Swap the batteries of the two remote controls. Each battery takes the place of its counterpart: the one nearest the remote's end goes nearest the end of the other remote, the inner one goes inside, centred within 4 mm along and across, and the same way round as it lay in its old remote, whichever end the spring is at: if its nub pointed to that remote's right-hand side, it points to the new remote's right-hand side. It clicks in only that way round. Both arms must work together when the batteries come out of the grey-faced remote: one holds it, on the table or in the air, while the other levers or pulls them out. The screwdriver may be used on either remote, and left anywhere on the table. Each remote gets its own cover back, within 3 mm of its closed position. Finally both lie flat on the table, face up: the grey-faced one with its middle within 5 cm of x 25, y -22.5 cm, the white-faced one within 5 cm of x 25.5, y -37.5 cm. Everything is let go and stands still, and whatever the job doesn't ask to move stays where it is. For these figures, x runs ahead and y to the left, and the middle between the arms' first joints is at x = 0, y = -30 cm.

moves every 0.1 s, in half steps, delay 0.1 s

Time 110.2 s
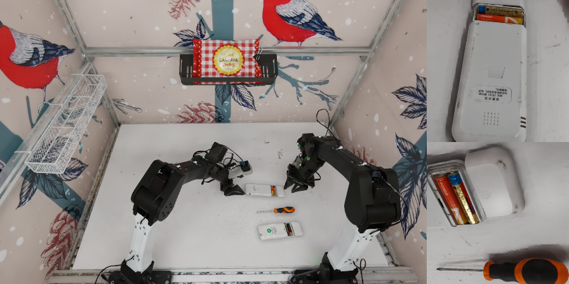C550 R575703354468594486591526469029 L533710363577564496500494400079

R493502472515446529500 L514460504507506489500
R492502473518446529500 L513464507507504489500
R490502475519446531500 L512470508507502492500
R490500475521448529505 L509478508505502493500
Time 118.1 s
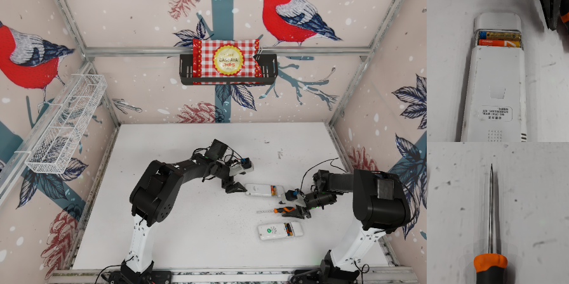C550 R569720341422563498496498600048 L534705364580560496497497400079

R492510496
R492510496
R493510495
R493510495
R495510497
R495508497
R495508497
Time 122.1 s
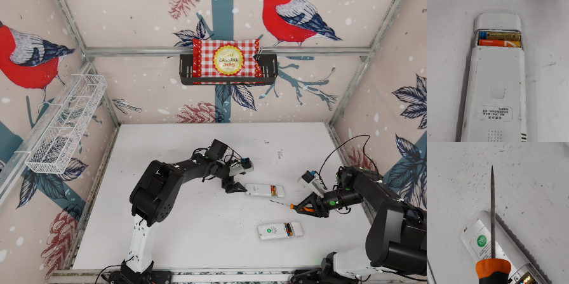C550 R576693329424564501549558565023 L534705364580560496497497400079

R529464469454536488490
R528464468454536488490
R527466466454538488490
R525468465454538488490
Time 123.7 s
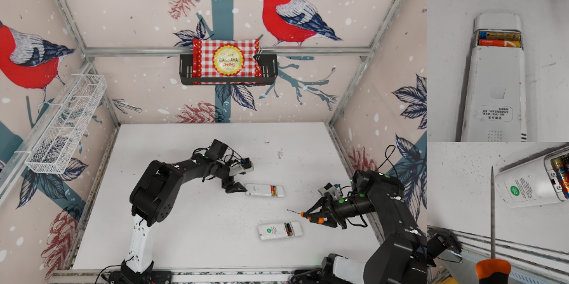C550 R578683318429570503561563452023 L534705364580560496497497400079

R499508486464540487490 L506502469500498500500
R501508489466538489490 L511502440500496500500
R504508492473532488490 L509504431500494500500
R504510492473530488490 L519496424503492500500
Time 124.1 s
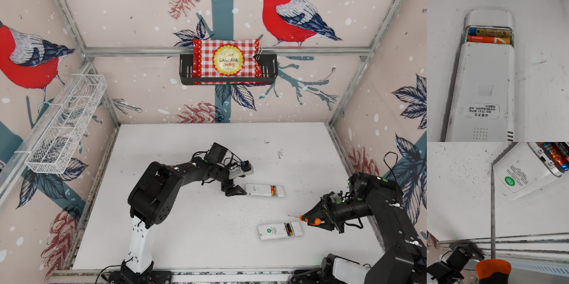C550 R576684317430572503550551430023 L535706356580560494497495400079

R503510490474532487490 L519492431506488498500
R504510492477528487490 L514496443506486501500
R504508492477528487490 L512498442506486501500
R503508495476530489490 L514498443506484501500
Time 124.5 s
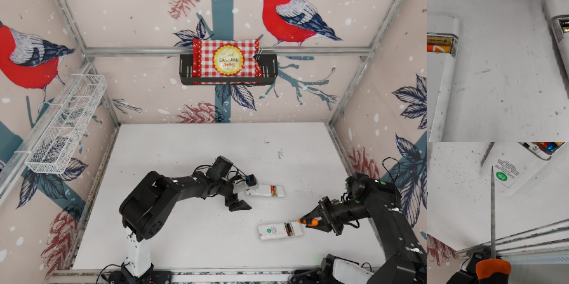C550 R574684315432573503540540418023 L538706344580560496498496400079

R503508495479528489490 L511500446506486501500
R505510493477530487490 L512500442504484499500
R505508493479528486490 L512498447504484499500
R506508495480526488490 L509502447506484501500
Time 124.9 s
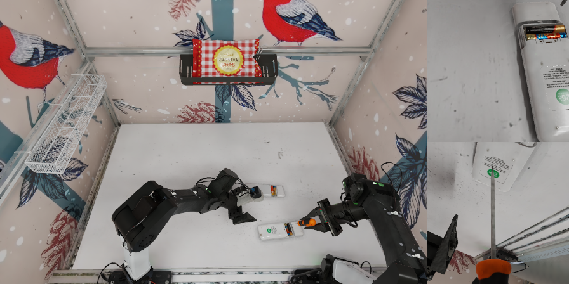C550 R573684314433574502528528408023 L540706332580560498501495400079

R509508498487520487490 L508498471506486501500
R509510498488516489490 L504498482507486499500
R509508498491514489490 L502500486504486499500
R509508498493512488490 L499502483504486499500
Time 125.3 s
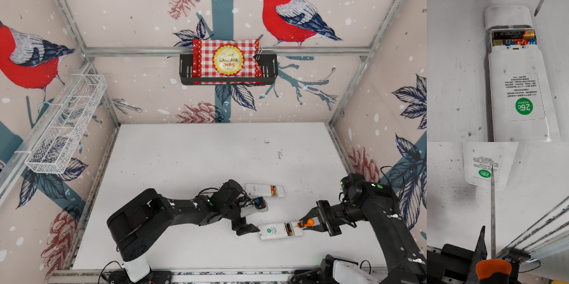C550 R572685313434575502519519404023 L541706325580560501504496400079

R510508500496512488490 L502502480504488499500
R510508500497510490490 L502500483504490499500
R510508500498508488490 L500500490506490501500
R508508501498506488490 L499500493506490501500
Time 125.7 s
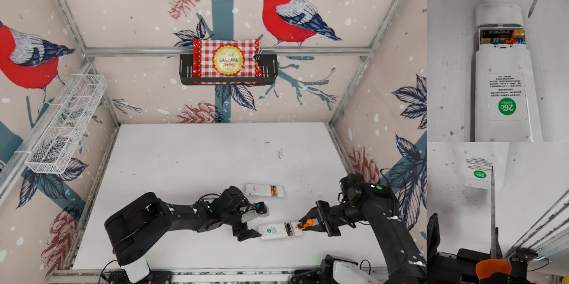C550 R572685313434575502513514402023 L542706321579561502506496400079

R508506501498506488490 L498500491506490501500
R511506501498506488490 L497500490504490499500
R512506503501504489490 L496502495504492499500
R512506503504502489490 L496500501506492498500
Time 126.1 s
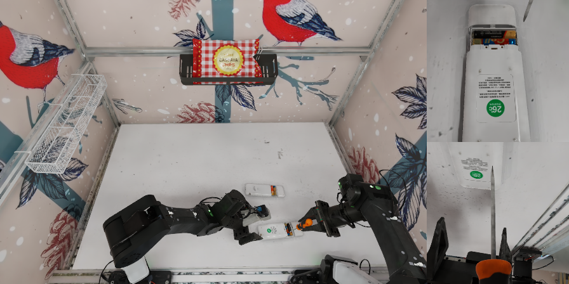C550 R572685313434575501510510401023 L543706318579561503507496400079

R512506503507500489490 L497500505506492498500
R512506503507498489490 L497500505504494499500
R512506503507498489490 L497500505504494499500
R512506503507498489490 L497500505504494499500
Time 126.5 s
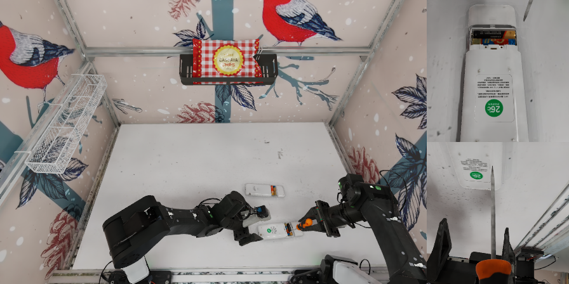C550 R572685313434575502509510401023 L543706319579561504508496400079

R512506503507498489490 L497500505506494501500
R512506503507498489490 L497500505506496501500
R512506503507498489490 L497500505506496501500
R512506503507498489490 L495500504504496499500
R510506503505498491490 L495500504504496499500
R507504502502498493490 L495500504504496499500
R504502502 L497500505504496499500
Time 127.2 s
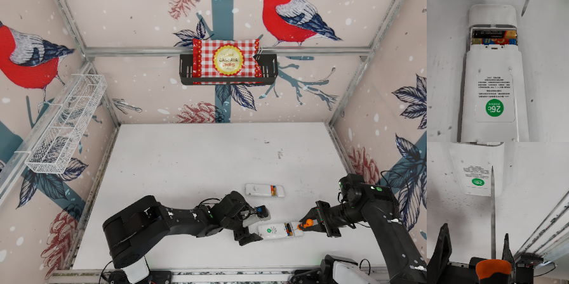C550 R573686313437578503510512401023 L543706319579561504508496400079

L495500504504496499500
L495500504504496499500
L497500502504496499500
L495500504504496499500
L497500505504496499500
L495500504504496499500
L495500504504496499500
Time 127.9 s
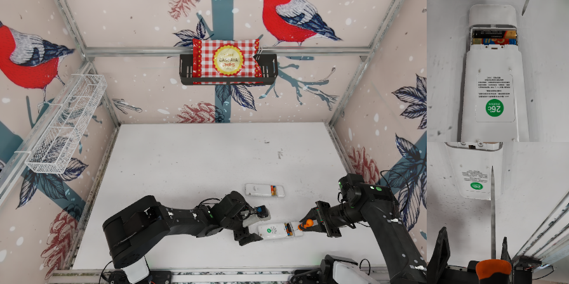C550 R573686313438578502511511401023 L543706319579561504508496400079

L497500502504496499500
L495500504504496499500
L495500504504496499500
L495500504504496499500
L495500504504496499500
L495500504504496499500
L498500504506496501500
L498498504
hold
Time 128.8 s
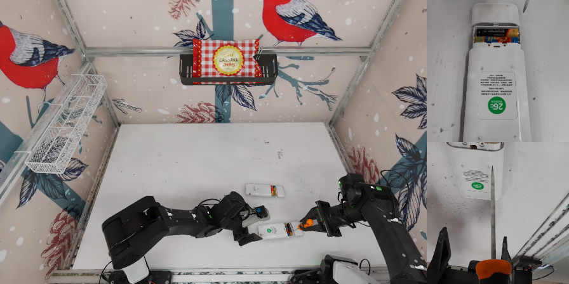C550 R573686313438578503511512401023 L542706319579561506509497400079

hold
hold
hold
hold
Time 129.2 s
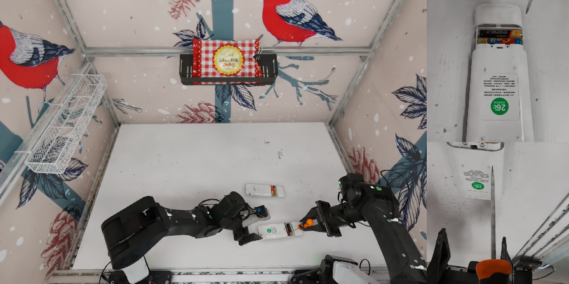C550 R573686313438578503511512401023 L542706319579561507510498401079

hold
R500512500 L518522501
R500520500 L530538502
R500524497 L534546504
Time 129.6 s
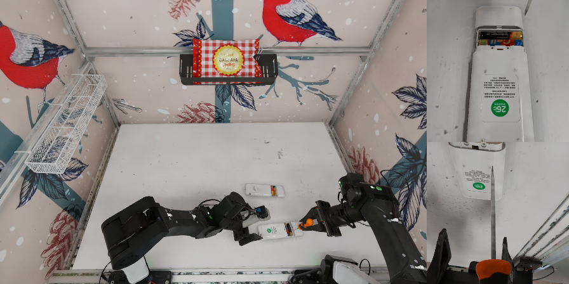C550 R573686313438579503511513401023 L543706319580560507510499400079

R499530493 L533548507
R499530493 L536530513
R499528493 L540520515501498494500
R499526493 L537518514
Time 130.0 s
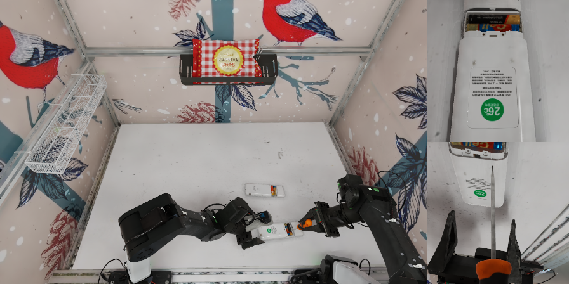C550 R573689314438579504511513401023 L547715318578562506509499400079

R499522493 L529514510
R499518493 L525514509500498497493
R499514493 L523514510500498497493
R498512491 L523518510499498498495
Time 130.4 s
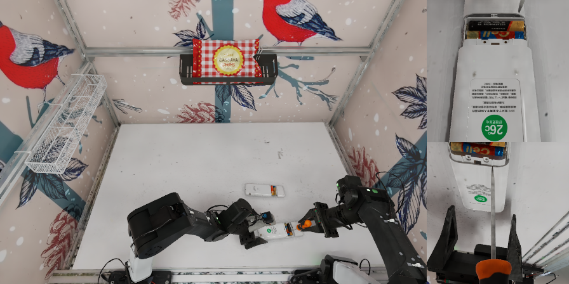C550 R573690314438579504511514402023 L549716319579561507509499400073

R500512490 L523520510
R498512488 L523518510
R498512488 L519514508
R498512488 L515510506
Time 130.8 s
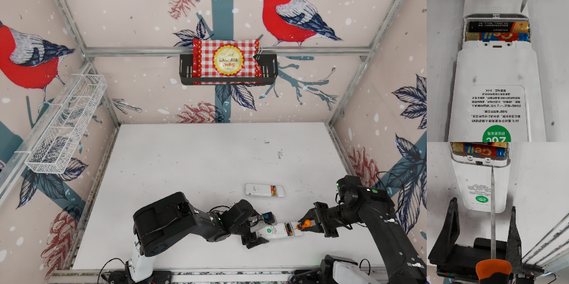C550 R573690314438579504511514402023 L550718319579561507510499400073

R500512490 L512508506
R498512488 L512510506
R498510491 L511510507
R499508493 L512510506
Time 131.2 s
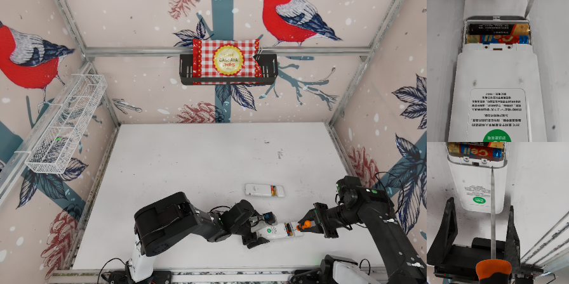C550 R573690314438579504511513401023 L551718319580560507510499400073

R499508493 L511510507
R499508493 L511510507
R499508493 L509510505
R499508493 L509510505
R499508493 L509510505
R499506496 L509510505
L509510505
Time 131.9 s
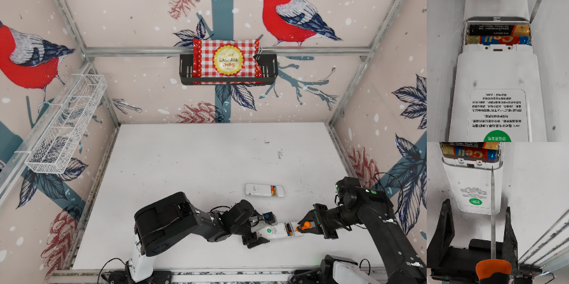C550 R573691313438578503511512401023 L551718319580560507510499400072

L508510504
L505506503
L504502502
hold
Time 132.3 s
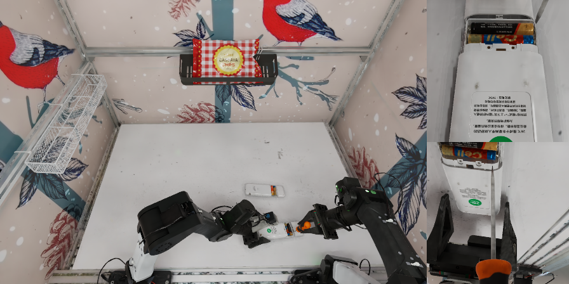C550 R573691313438579503511512401023 L552719320579561507510499401072

hold
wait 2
L500500500500500500470
L500500500500500500470
L500500500500500500485
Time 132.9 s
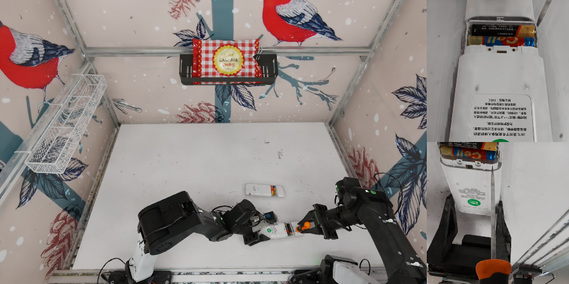C550 R573692313438579503511512401023 L552719320579561507510499401055

L500500500500500500489
L500500500500500500489
L500500500500500500489
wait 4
R500504500501492502490
R500510500500486503490
R499514498501478504490
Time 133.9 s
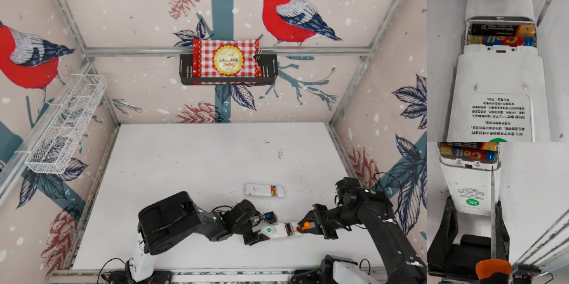C550 R573692313438578501513512402023 L552719320579561507510499401054

R499514498504476505490
R499508498505482503490
R499502498505488503490
R499500498504494502490
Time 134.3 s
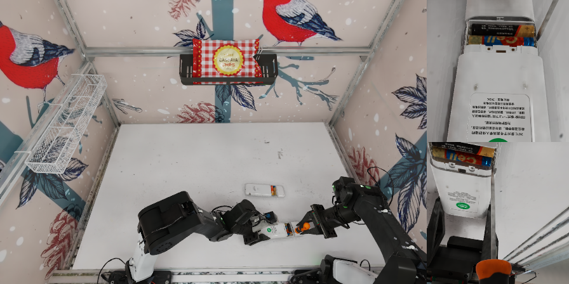C550 R573694313437577496522512403023 L552719320579561507510499401054

hold
hold
hold
hold
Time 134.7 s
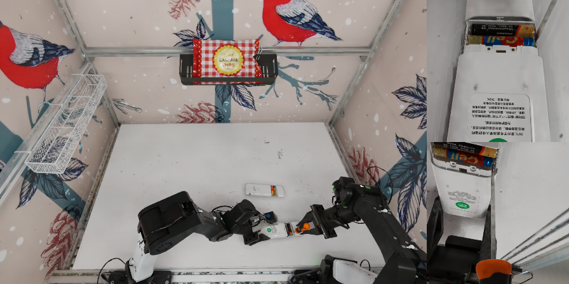C550 R573694313437577495523513403023 L552719320579561507510499401054

R500502500494500502490
R503508500490502503490
R504510502485504504490
R506512501482504504490
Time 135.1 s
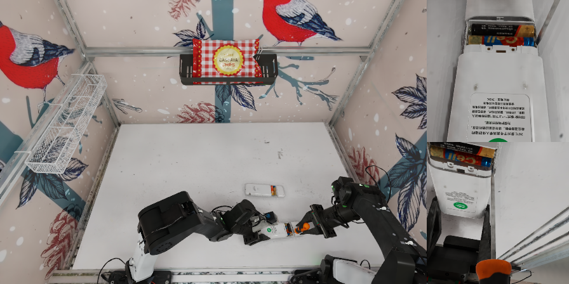C550 R573695313435576493523510403023 L552719320579561507510499401054

R507516499481504502490
R509520495478504502490
R507520492484502500490
R507512489489502499490
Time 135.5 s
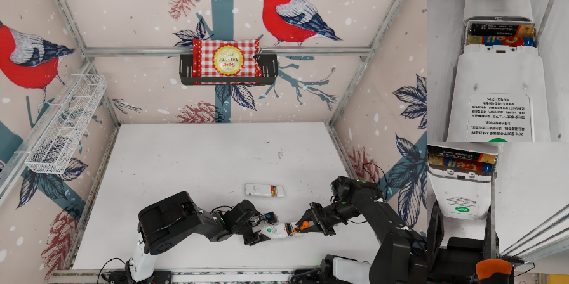C550 R573696314433573490520505402023 L552719320579561507510499400054

R506510488492500496490
R504510486492500496490
R504508486492500496490
R504508486490500497490
R504508486490500497490
R504508486490500497490
R504508486492500496490
R504508486490500497490
R504508486490500497490
R504508486492500496490
R504508486492500496490
R504508486492500496490
R504508482500500497490
R504510476510500497490
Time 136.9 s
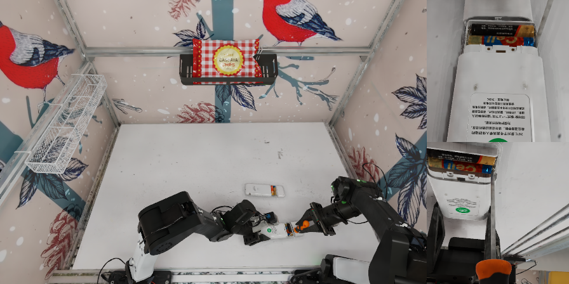C550 R573696314433573490520505402023 L552719320579561507510499400054

R506510475516500498490
R504510473519498498490
R506510475522498498490
R504510476520496497490
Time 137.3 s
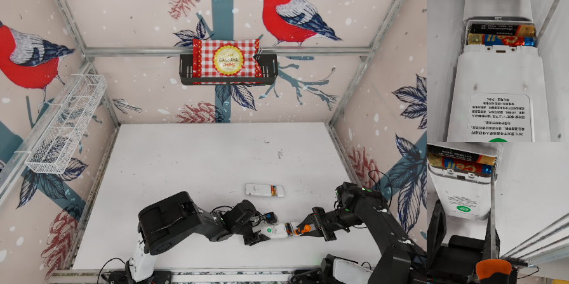C550 R574697312432573500518517403023 L552719320579561507510499400054

R504508482513496497490
R504508489505496496490
R504506492
R505506493
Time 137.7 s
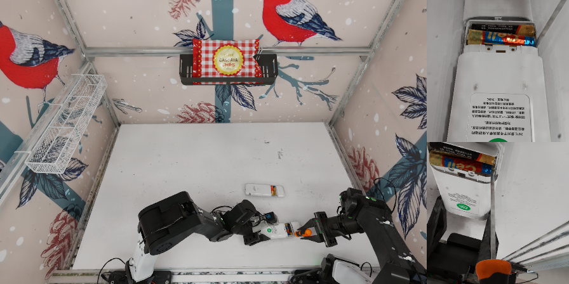C550 R574697310432573504519523404023 L552719320579561507510499400054

R505506493
R505506493
R505506493
R505506493
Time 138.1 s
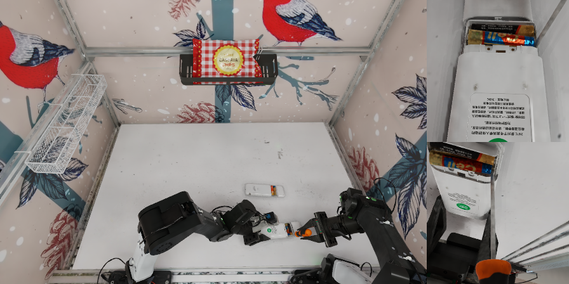C550 R574697310432573504519523405023 L552719320579561507510499400054

R503506495
R503506495
R503506495
R503506495
R503506495
R503498495
R503490498
R504474499493498498490
R506460501490500497490
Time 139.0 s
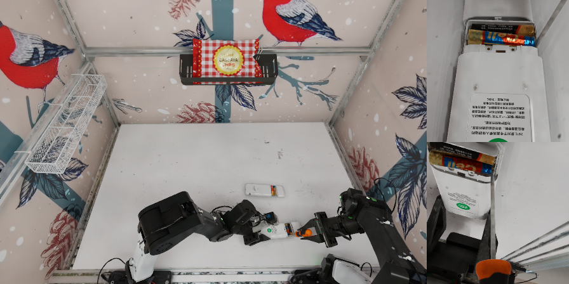C550 R574697310432573504519523405023 L553719319579560507510498400054

R506448513483502495490
R503442526481504495490 L495504507
R500454546475510494490 L488510504
R496466562471516492490 L486516501501500507490
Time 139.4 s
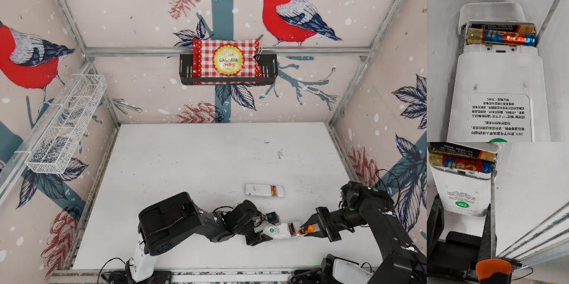C550 R575692312435576496521514403023 L554718319581559507510498400054

R492478570472522494490 L490510497
R490480571477524493490 L493508495
R494480566483522495490 L495506494
R492482560488520497490 L496506495
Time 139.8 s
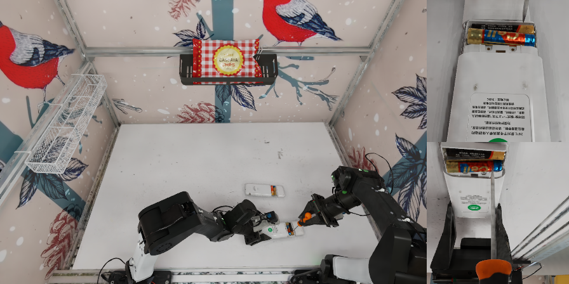C550 R575691319439578487517497402023 L553719320580560508511498401054

R491486553490518497490 L496506495
R489486544494516499490 L496504495
R489484541496514501490 L496504495
R490484539498512501490 L496504495
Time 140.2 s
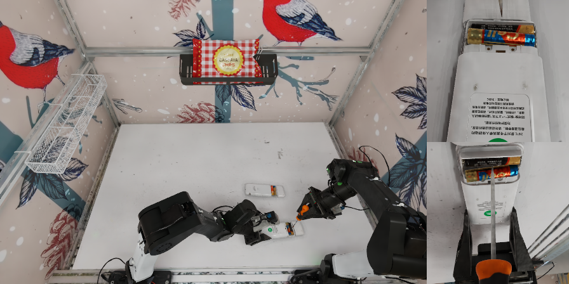C550 R576692325441579484511489401023 L553719320579560508511498401054

R489490534500510503490 L496504495
R488494527502508503490 L496504495
R489496524504508505490 L496504495
R489492521504506505490 L496504495
